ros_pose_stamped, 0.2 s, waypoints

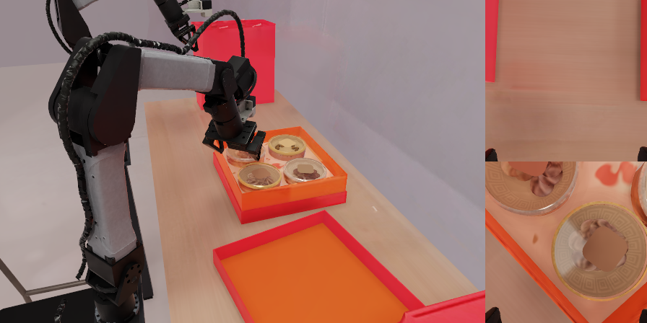R 303 -57 155, 31 28 -91, 74 -68 4, 93. L 278 356 313, 46 0 -89, 2 -100 1, 93. Camera 92 -737 586, 26 80 -54, 95 -30 1
right_pose: {position: {x: 0.3032, y: -0.0571, z: 0.1552}, orientation: {x: -0.893, y: -0.396, z: -0.203, w: 0.069}}
right_gripper: {position: 0.0932}
left_pose: {position: {x: 0.2778, y: 0.3561, z: 0.3132}, orientation: {x: 0.971, y: 0.008, z: 0.239, w: 0.002}}
left_gripper: {position: 0.0932}

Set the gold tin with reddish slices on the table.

right_pose: {position: {x: 0.3224, y: -0.0312, z: 0.1627}, orientation: {x: -0.821, y: -0.521, z: -0.196, w: 0.123}}
left_pose: {position: {x: 0.2778, y: 0.3561, z: 0.3133}, orientation: {x: 0.971, y: 0.008, z: 0.239, w: 0.002}}
